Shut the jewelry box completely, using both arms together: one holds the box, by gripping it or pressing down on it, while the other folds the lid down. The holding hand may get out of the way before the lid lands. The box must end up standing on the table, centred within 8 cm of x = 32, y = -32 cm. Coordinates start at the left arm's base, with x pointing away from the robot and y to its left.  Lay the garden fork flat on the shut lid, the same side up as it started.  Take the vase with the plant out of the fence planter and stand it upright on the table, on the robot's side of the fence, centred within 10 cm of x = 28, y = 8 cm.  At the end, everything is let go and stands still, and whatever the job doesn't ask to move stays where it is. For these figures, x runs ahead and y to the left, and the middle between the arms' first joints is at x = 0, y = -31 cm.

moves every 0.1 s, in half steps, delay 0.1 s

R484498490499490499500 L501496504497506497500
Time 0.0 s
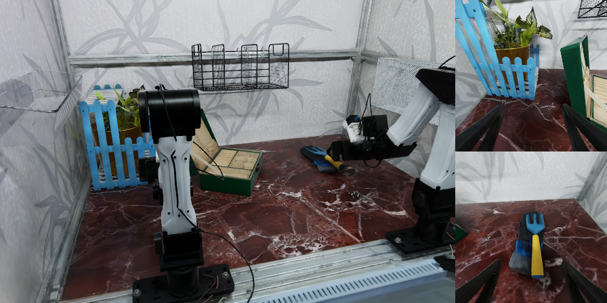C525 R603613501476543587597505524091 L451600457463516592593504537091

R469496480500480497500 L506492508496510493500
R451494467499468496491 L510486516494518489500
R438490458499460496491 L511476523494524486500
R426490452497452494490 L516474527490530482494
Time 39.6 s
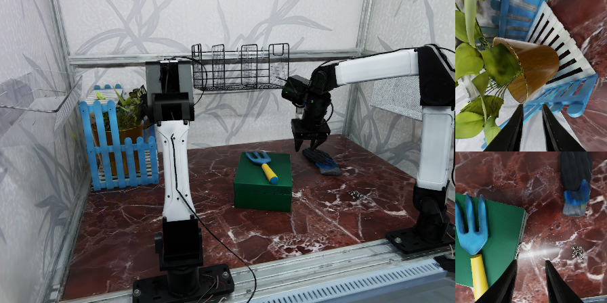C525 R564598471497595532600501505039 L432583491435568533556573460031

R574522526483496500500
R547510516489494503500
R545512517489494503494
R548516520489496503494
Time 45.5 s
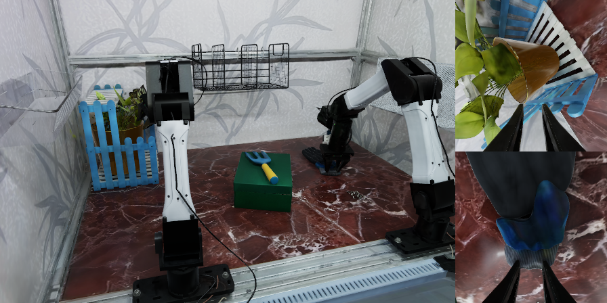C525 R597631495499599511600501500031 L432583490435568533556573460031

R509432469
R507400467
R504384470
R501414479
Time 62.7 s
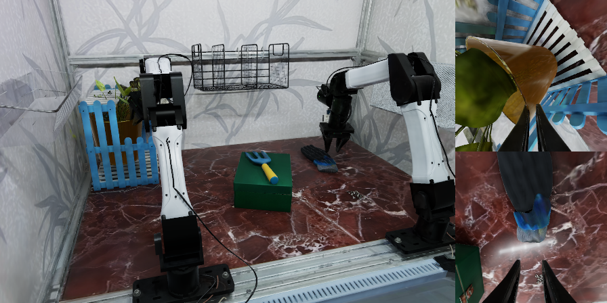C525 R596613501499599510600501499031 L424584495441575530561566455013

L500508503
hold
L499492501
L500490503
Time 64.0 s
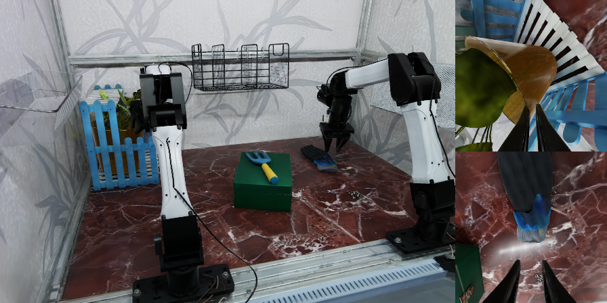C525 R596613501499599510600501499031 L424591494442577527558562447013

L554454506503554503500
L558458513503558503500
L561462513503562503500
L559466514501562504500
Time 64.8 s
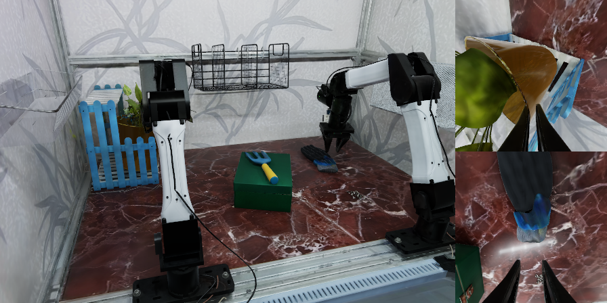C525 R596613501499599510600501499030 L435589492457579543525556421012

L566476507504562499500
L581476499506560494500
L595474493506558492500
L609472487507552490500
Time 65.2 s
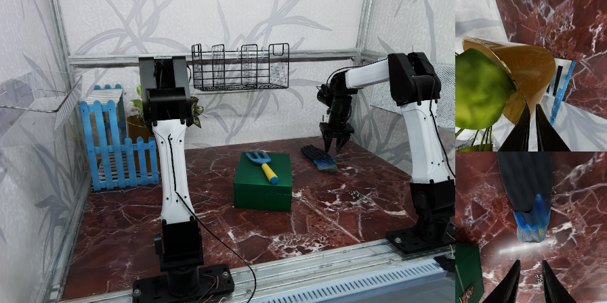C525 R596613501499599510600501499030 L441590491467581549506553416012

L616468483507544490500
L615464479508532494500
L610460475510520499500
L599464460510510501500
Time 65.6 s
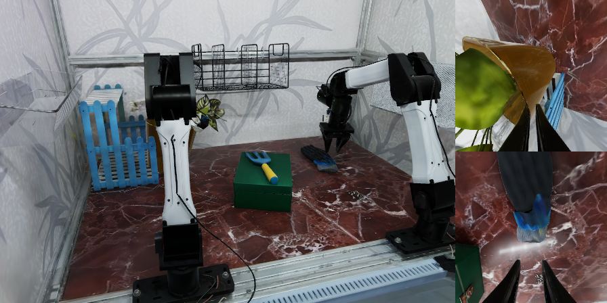C525 R596613501499599510600501499030 L456589487477582552492552415012

L586468451510500499500
L569472436511490494500
L557472429513484490500
L541476442511484489500
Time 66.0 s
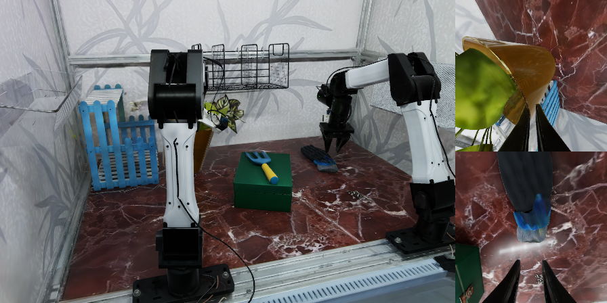C525 R596613501499599510600501499030 L470587480477581553489552416012

L537476438511482486500
L537478432513480484500
L534486429510482484500
L533484419508480483500
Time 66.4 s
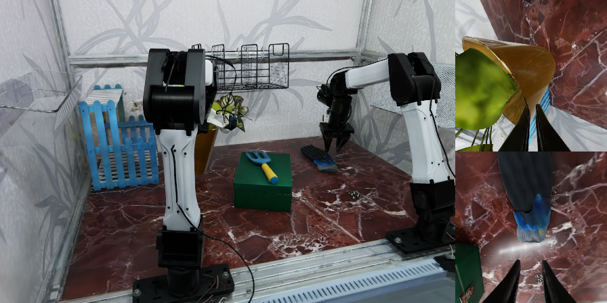C525 R596613501499599510600501499030 L475584472475580555497556417012

L526486418510476482500
L520490418508476483500
L510496411507476484500
L501500408506474486500
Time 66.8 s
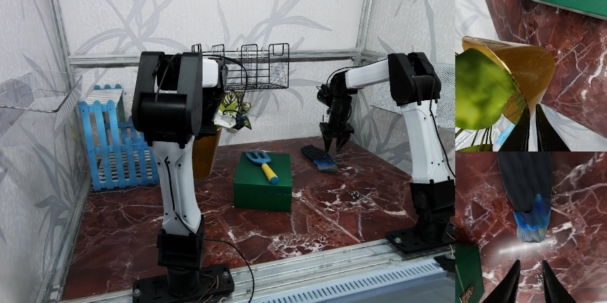C525 R596613501499599510600501499030 L480582458474579555509559420012

L497504415504476487500
L486506412501476490500
L477508412503476492500
L472512412501478493500
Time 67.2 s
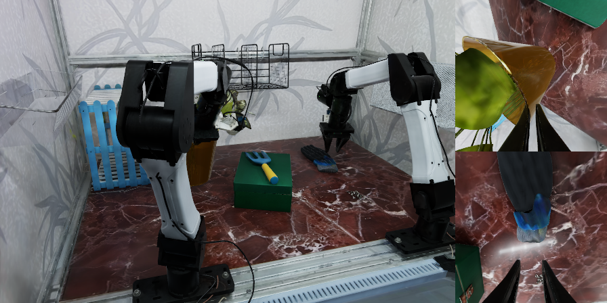C525 R596613501499599510600501499030 L479581447472579555520561423012

L462516414500478494500
L455518418500478494500
L453522428499480496500
L443526432497480497500
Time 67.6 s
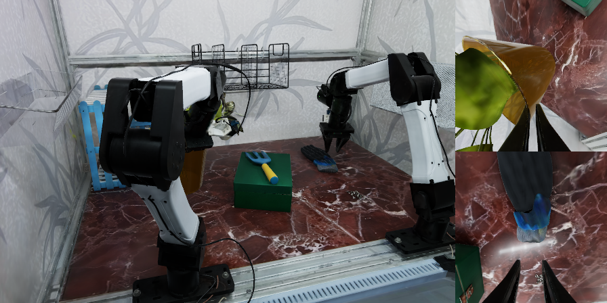C525 R596613501499599510600501499030 L473581434467578553530562428012

L439526436497482497500
L449526449497486497500
L458526455496492496500
L467526465496498496500
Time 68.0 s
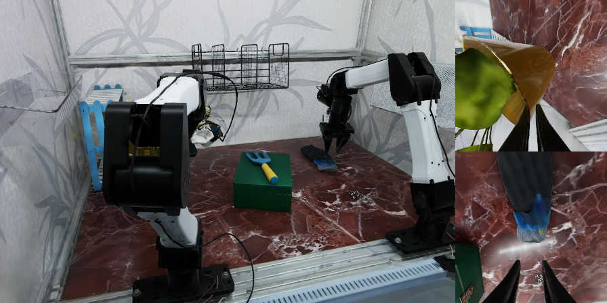C525 R596613501499599510600501499030 L462583424460578549540563434012

L472526469494500494500
L483522480497504494500
L490518487499506496500
L496518490500508494500
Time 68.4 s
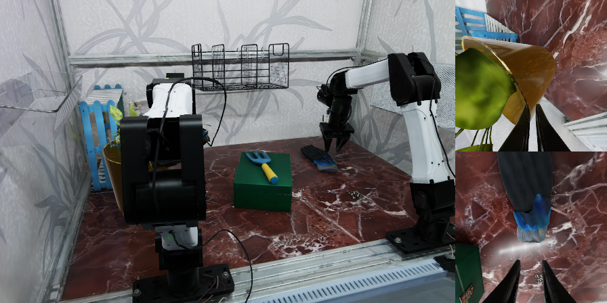C525 R596613501499599510600501499030 L455585419457578544545561435012

L496516493500508494500
L496514496501508496500
L497514500501508496500
L499514501503508494500
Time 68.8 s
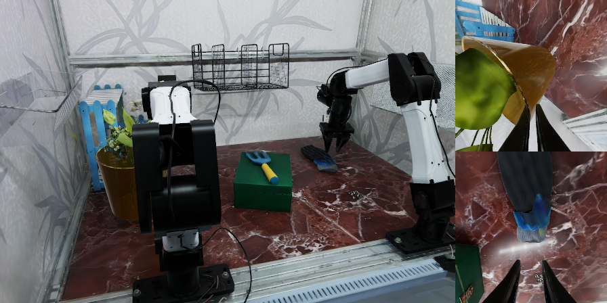C525 R596613501499599510600501499030 L453586416456579543546560435012

L499512501504506496500
L500510503504506496500
L504508507506508497500
L508508511504510496500
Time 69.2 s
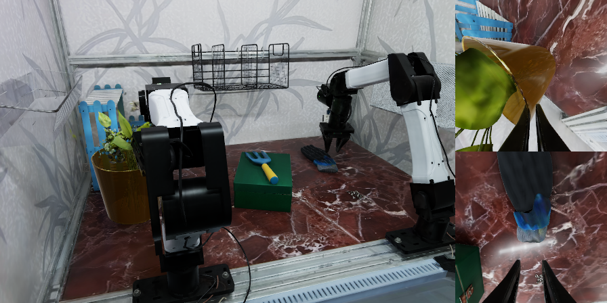C525 R596613501499599510600501499030 L451587414456580541547560435012

L510508513506510494500
L510508513506508494500
L510506513507508496500
L510506513506508497500
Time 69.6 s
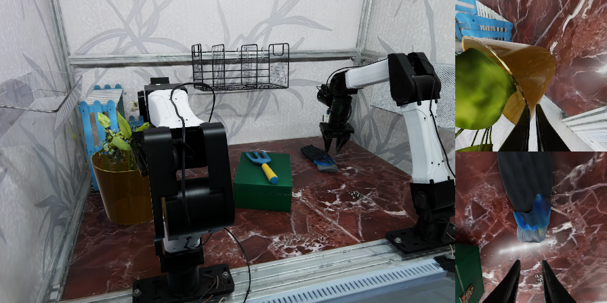C525 R596613501499599510600501499030 L450587414456580542547560435012

L510504510504508496500
L506502508503506497500
L504500507
hold
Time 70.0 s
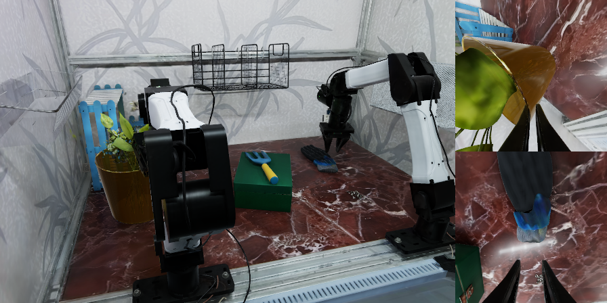C525 R596613501499599510600501499030 L452588415459580544546560434012

hold
hold
hold
L500508497
L500514497
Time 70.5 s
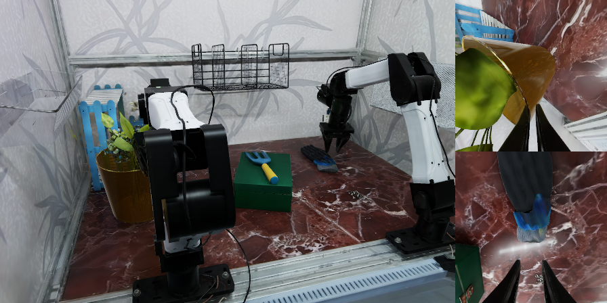C525 R596613501499599510600501499030 L452588416460580545546560435012

L499514499
L500512500
L499510501
L499510501
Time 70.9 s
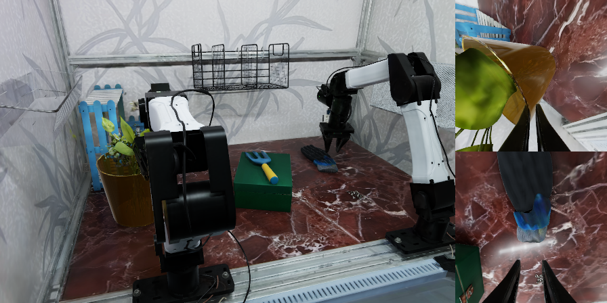C525 R596613501499599510600501499030 L452590415460580544546559434012

L499512501
L499512501
L497510503
L497512503
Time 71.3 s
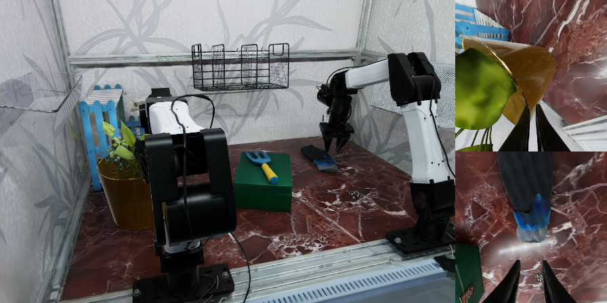C525 R596613501499599510600501499030 L452593415460580544546559434012

L497512503
L499510501
L499510501
L499514501
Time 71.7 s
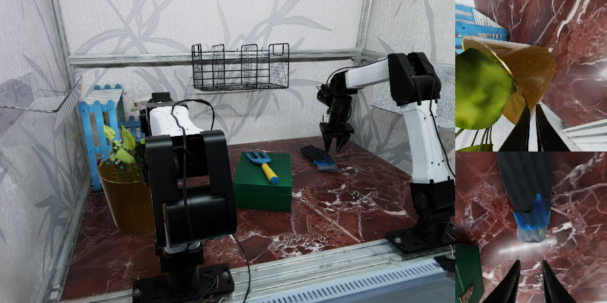C525 R596613501499599510600501499030 L452595415460580545546560434012

L500514500
L500520497
L500526494
L501528493
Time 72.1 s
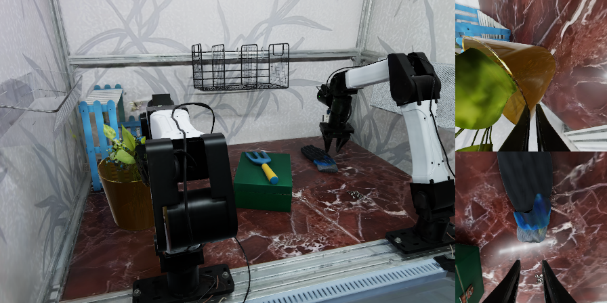C525 R596613501499599510600501499030 L451595417459578547545563436012

L500500500500500500500
L500500500
hold
hold
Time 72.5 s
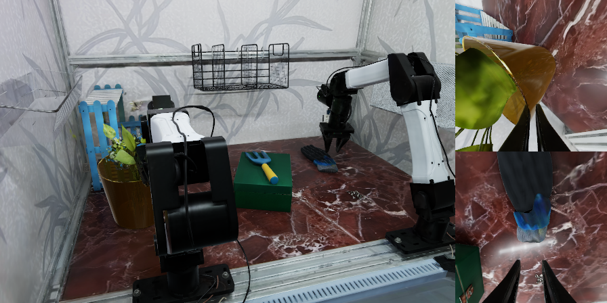C525 R596613501499599510600501499030 L451596417458576549544564437012

L500500500500500500516
L500500500500500500516
L501504496497500500511
L503510489493500499500
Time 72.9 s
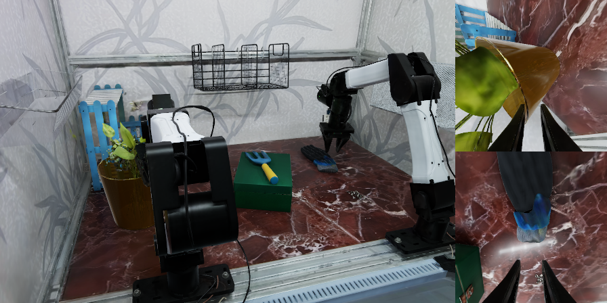C525 R596613501499599510600501499030 L451594418457575551544566439027

L503508489493500499500
L503508489493500499500
L507498484497500500500
L513486482503500503500
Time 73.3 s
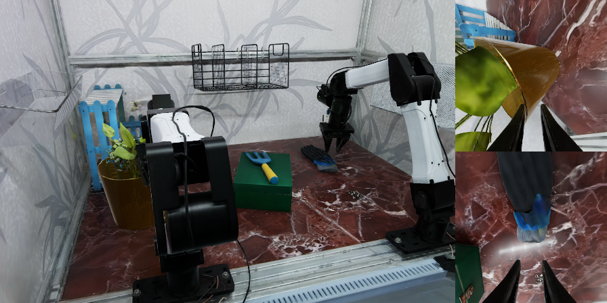C525 R596613501499599510600501499030 L451595418458575550544566439027

L514476480507500507500
L514470480511498508500
L517468472507496504500
L521466465501494501500
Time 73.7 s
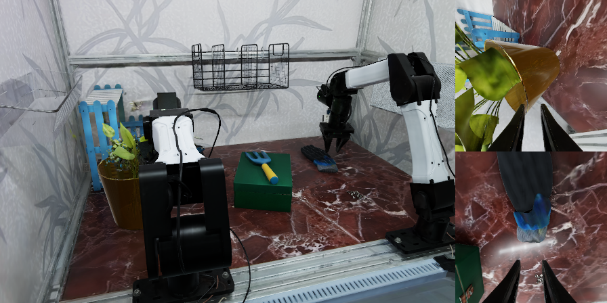C525 R596613501499599510600501499030 L453591415456571555540570441027

L524462459500494500500
L525462455499492499500
L511482460497490497500
L500496469496488499500
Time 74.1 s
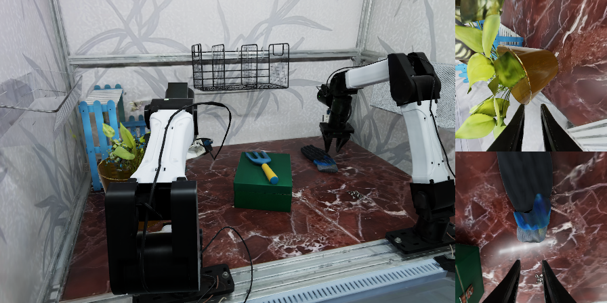C525 R596613501499599510600501499030 L458584412456569558537572442027

L492508477496488499500
L494506486496490499500
L494502492499492499500
L497500494
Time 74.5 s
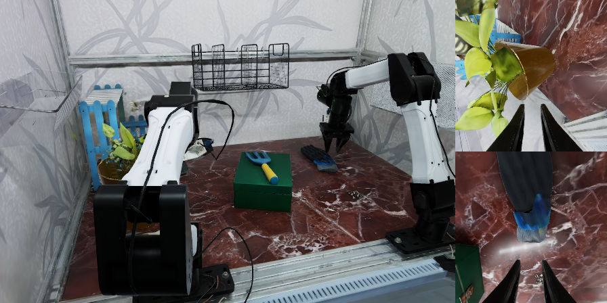C525 R596613501499599510600501499030 L458584409455570555539571441027

hold
hold
hold
hold
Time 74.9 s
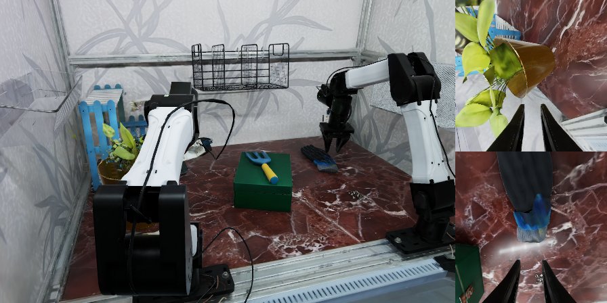C525 R596613501499599510600501499030 L458584408454570554541571443027

hold
hold
hold
hold
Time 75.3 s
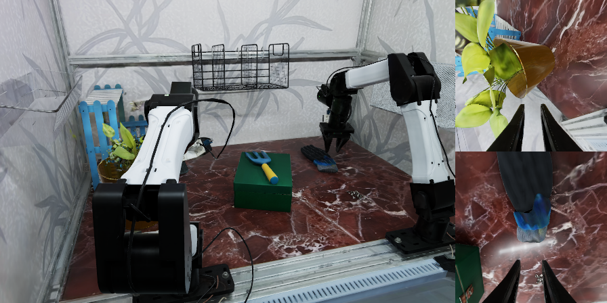C525 R596613501499599510600501499030 L458584408454571553541571442027

hold
hold
hold
hold
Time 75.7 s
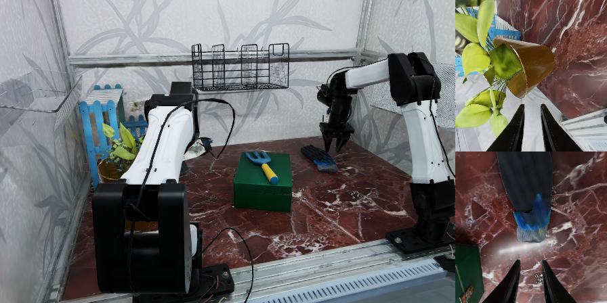C525 R596613501499599510600501499030 L458584408454571553541571442027

hold
hold
hold
hold
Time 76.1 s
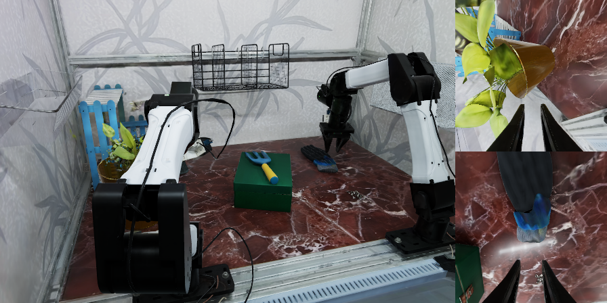C525 R596613501499599510600501499030 L458584408454571553541571442027

hold
hold
hold
